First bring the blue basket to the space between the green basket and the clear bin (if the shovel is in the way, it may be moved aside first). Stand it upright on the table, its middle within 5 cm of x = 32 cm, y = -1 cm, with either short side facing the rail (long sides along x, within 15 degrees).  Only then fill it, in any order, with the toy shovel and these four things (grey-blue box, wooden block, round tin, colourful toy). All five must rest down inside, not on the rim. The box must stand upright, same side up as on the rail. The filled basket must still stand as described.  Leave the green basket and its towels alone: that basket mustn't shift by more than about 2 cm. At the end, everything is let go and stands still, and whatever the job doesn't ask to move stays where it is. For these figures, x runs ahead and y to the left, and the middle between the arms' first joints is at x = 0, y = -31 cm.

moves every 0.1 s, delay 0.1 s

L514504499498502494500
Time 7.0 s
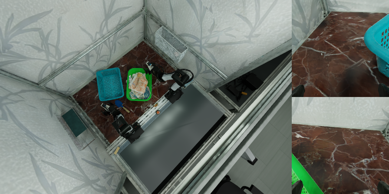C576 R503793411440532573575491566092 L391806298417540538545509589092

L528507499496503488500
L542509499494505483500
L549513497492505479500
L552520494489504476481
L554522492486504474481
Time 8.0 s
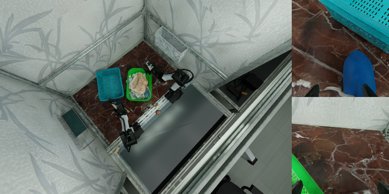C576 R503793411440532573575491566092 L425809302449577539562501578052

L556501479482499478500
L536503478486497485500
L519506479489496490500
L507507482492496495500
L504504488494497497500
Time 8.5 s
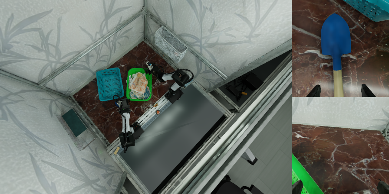C576 R503793411440532573575491566092 L441808300467590530564498577050

L502502492496498498500
L501501494497498499500
L500500496
hold
hold
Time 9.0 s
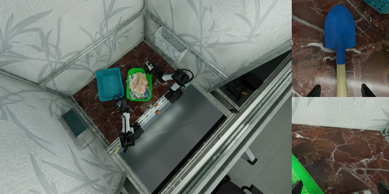C576 R503793411440532573575491566092 L442809297469591526562500578050

hold
hold
L497512508503499501500
L494524515506498501500
L494533511504498501500
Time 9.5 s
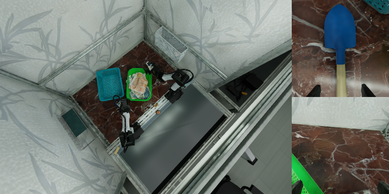C576 R503793411440532573575491566092 L441810298469591526562499578050

L495536504502498501500
L496528502
L496522501502499501500
L496516500
L496513499
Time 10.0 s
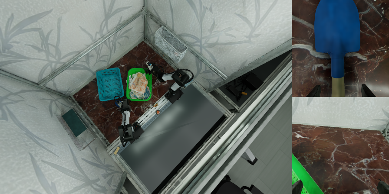C576 R503793411440532573575491566092 L441822299469592525561500579050

L497511497500499501500
L497510496
L498508495
L498506495
L498505495
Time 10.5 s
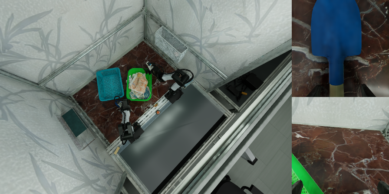C576 R503793411440532573575491566092 L441824300469592525561499579050

L498505494
L498505494499500501460
L498505494499500501460
L501505496499500500469
L503504496499501499483
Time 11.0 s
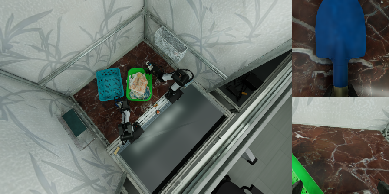C576 R503793411440532573575491566092 L439824299467591525560500580018

L503505496499501499483
L503505496499501499483
L499496486
L495487475
L493479466
L492473466
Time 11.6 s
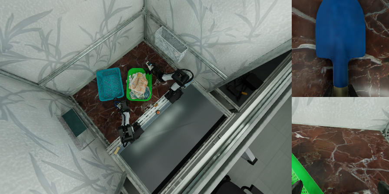C576 R503793411440532573575491566092 L438822295466591525558499581018

L497482477498504499490
L503494485496505498490
L506503492495505497490
L505502496497504498490
L503501498498503499490
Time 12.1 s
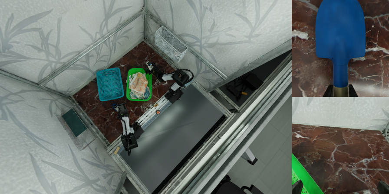C576 R503793411440532573575491566092 L436817288467591525559499581018

L502500500
L502499500
hold
L501499501
L500498502
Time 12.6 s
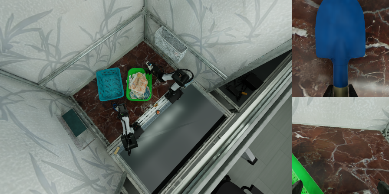C576 R503793411440532573575491566092 L437817287468592524560500580018

L500498502
L500498502
L499498502
L499498502
L486494491501498500490
L473489479500496500490
L460484462500494500490
L457483452499495500490
L462485445498497500490
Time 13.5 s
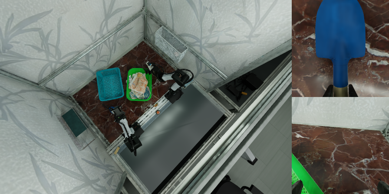C576 R503793411440532573575491566092 L427814278465591521551500586018

L468487443498498500490
L477491441497500500490
L482493440498500500490
L487494440498501501490
L490494440499502501490
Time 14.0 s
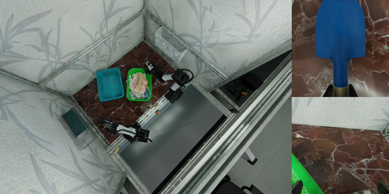C576 R503793411440532573575491566092 L414812249464593510533503595018

L486496449501508505490
L481498457503512508490
L482509479503515509490
L482516494502514510490
L491524507502512507490
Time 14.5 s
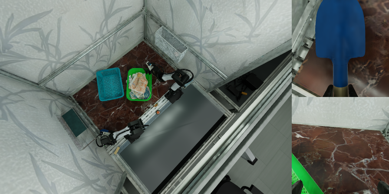C576 R503793411440532573575491566092 L412814228464593509530502595018

L503533512505507501490
L503524510504504500490
L497511506503503502490
L493501503502502504490
L496501504502501503490
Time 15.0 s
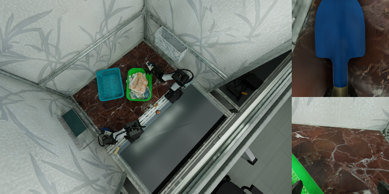C576 R503793411440532573575491566092 L413823230464593513536500593018

L497501505503501502490
L498502505503501502490
L499501504503501501490
L500501504
L500501503
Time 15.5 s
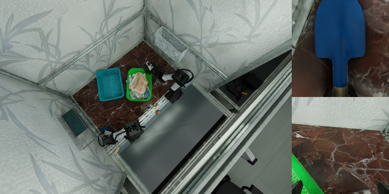C576 R503793411440532573575491566092 L412823230463592515537500593018

hold
hold
hold
hold
hold
L501500500500500500540
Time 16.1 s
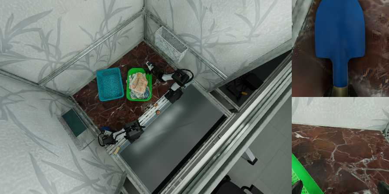C576 R503793411440532573575491566092 L412823231463591516537499593018

L500500500500500500540
L500500500500500500538
L501500500500500500509
L501500499500500500505
hold
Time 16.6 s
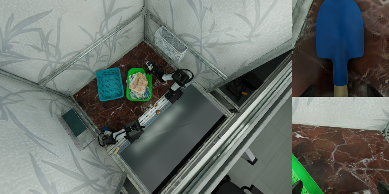C576 R503793411440532573575491566092 L412823231462591516538499593064

hold
hold
L501488500
L501475500
L498460508501502500500
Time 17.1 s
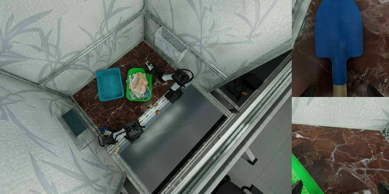C576 R503793411440532573575491566092 L413822231463591517538499592064

L495451515501505501500
L495464541505512499500
L498480564508519497500
L496489577510521495500
L490486576509520496500
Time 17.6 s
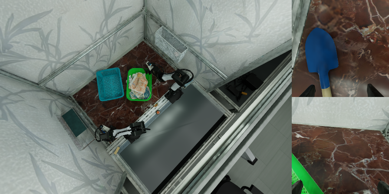C576 R503793411440532573575491566092 L410810245465590526555498583064

L479478573508517497500
L471472571507515498500
L465468570507513499500
L464467570507512500500
L464468570508511500500
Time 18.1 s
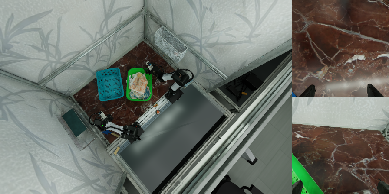C576 R503793411440532573575491566092 L403803274481589542577487562064

L465469570508511499500
L466471570508511499500
L467473570509511498500
L470478570509510498495
L470481571509510497495
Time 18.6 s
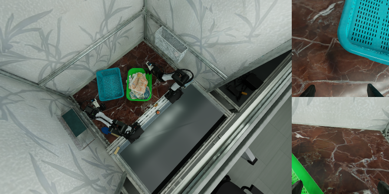C576 R503793411440532573575491566092 L387793302489584553587483546063

L474487574510510497500
L476491575510510497500
L480497576510509497500
L482500577511509497500
L487502568510507497500
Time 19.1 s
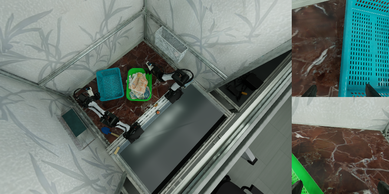C576 R503793411440532573575491566092 L374791332498577563593478530060

L491502560509506498500
L497499537507504498500
L500495521505502498500
L502493509503500499500
L501492507
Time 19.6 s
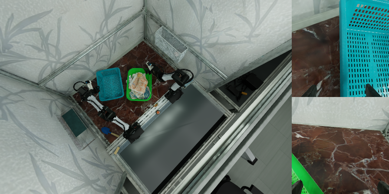C576 R503793411440532573575491566092 L371794348504572569594474522060

L500493506
L499493506
L499493506
L499493506
L500495505
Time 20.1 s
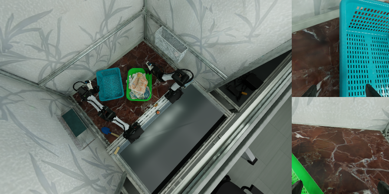C576 R503793411440532573575491566092 L371793349504572570594473523060

L500498503
hold
hold
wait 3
L500513507501500501500
L501524515502500502500
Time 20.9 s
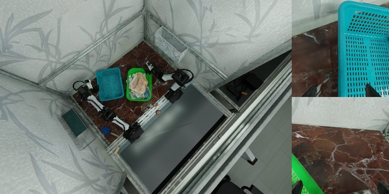C576 R503793411440532573575491566092 L371792350503571571594474522060

L504534516
L507541513498500499500
L505536508497499498500
L501528503498498499500
L500521500498498500500
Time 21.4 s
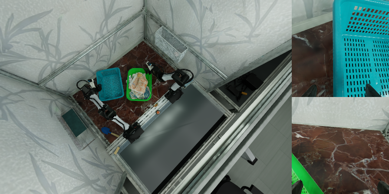C576 R503793411440532573575491566092 L373801356505569572594473520060

L500519498497498500500
L500516498497498500500
L502517497496498499500
L502517496496498499500
L501516495496498499500
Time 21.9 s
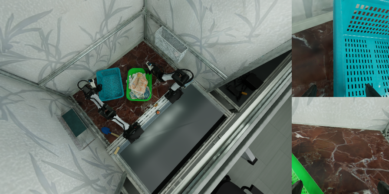C576 R503793411440532573575491566092 L373803357505569573594473520060

L501515495496498499500
L500514495496498499500
L501514495496498499500
L501514495496498499500
L501512495497499499460
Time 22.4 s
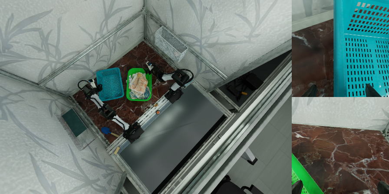C576 R503793411440532573575491566092 L373805357504569572594473521060

L500508497498499500460
L500504498499499500460
L500505497498499500479
L501506497498500500488
L501505497498500500488
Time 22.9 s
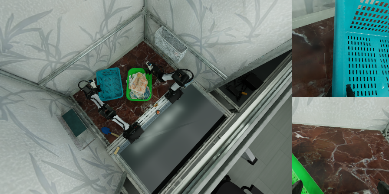C576 R503793411440532573575491566092 L373806357504570572594472522012

L501505497498500500488
L501498497
L501490497
L501483497
L501476497
L501476497
L500477499
L500479500
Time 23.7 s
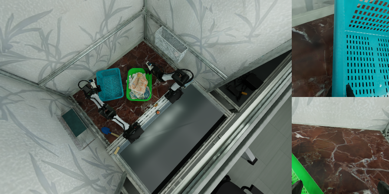C576 R503793411440532573575491566092 L374805356504572569594473523012

L499479501
L499479501
L499479501
L499480502503500500490
L499482504504501501490
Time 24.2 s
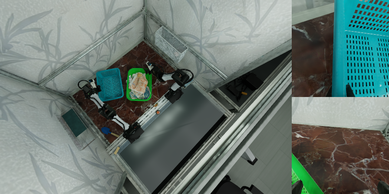C576 R503793411440532573575491566092 L374805355504574567593473524012

L499483505504501501490
L500485505505501501490
L500488504504501501490
L501490504504501500490
L501490504504501501490
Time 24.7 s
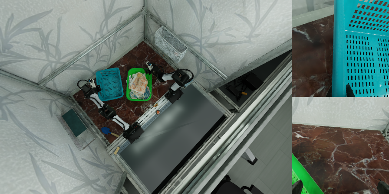C576 R503793411440532573575491566092 L373803355504573568593473524012

L501491503503501501490
L501492503
L501494501
L501495500
L500496500
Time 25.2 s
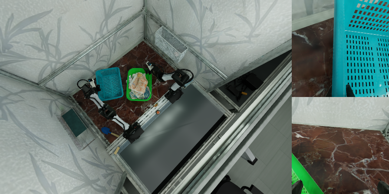C576 R503793411440532573575491566092 L373801356504572570594473522012

hold
L501503499
L501504499
L500504498
L500504498
L500504499
L501504499
L501503499
L500503499
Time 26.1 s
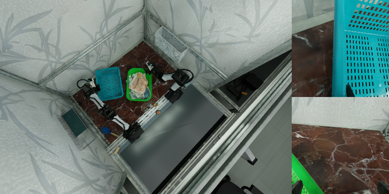C576 R503793411440532573575491566092 L374800356504571570594474522012

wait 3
L493500484
L487500469
L487500452500497500490
L487496442501495501490
L494492441502494502490
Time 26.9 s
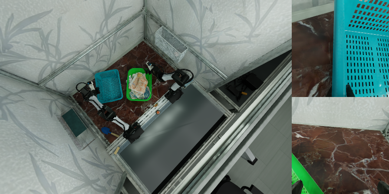C576 R503793411440532573575491566092 L372803346504573568592471526012

L498488447504494504490
L503489451504493505490
L504492451503492504490
L505495450503491504490
L505497449502490503490
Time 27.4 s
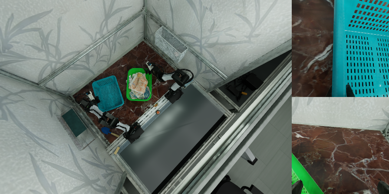C576 R503793411440532573575491566092 L373800322494573568588472538012

L509500449502489503490
L511501450502488502490
L514503450501487502490
L514503450501486502490
L516503453501486502490
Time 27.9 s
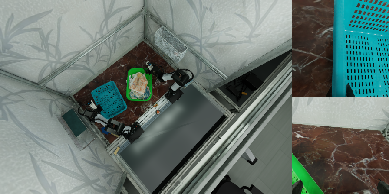C576 R503793411440532573575491566092 L380800300482572567581472551012

L517503456500485501490
L516504463500487501490
L515505467499488500490
L510508472499490501490
L507511476498491501490
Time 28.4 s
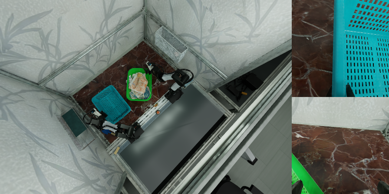C576 R503793411440532573575491566092 L389798284469569565573473563012

L502516484498493501490
L498520490498495500490
L497523493498497499490
L497525493497497498490
L496522494497497497490
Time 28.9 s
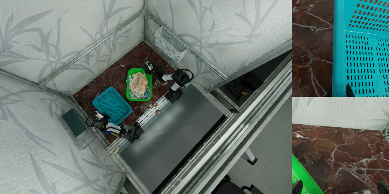C576 R503793411440532573575491566092 L393801280465568564570474566012

L496519494497497497490
L496515495497498497490
L496513495498498498490
L497514495497498497490
L497514495497498497490
